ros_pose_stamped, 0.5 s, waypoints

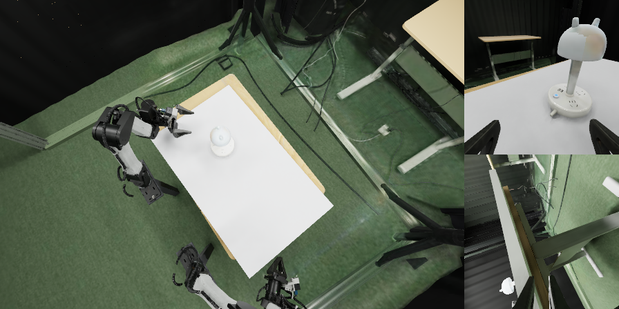R 321 -411 -7, 77 55 -33, -38 -2 -92, 16. L 328 321 121, 79 -62 -4, -62 -79 2, 94. Camera 266 -119 1051, 14 21 -97, 83 -56 0
right_pose: {position: {x: 0.3210, y: -0.4113, z: -0.0073}, orientation: {x: -0.684, y: 0.444, z: -0.210, w: 0.539}}
right_gripper: {position: 0.0157}
left_pose: {position: {x: 0.3279, y: 0.3206, z: 0.1209}, orientation: {x: 0.683, y: -0.228, z: 0.653, w: 0.233}}
left_gripper: {position: 0.0937}

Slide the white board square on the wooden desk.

right_pose: {position: {x: 0.3207, y: -0.4063, z: 0.0072}, orientation: {x: -0.673, y: 0.432, z: -0.224, w: 0.557}}
right_gripper: {position: 0.0164}
left_pose: {position: {x: 0.3279, y: 0.3204, z: 0.1208}, orientation: {x: 0.683, y: -0.228, z: 0.653, w: 0.233}}
left_gripper: {position: 0.0935}
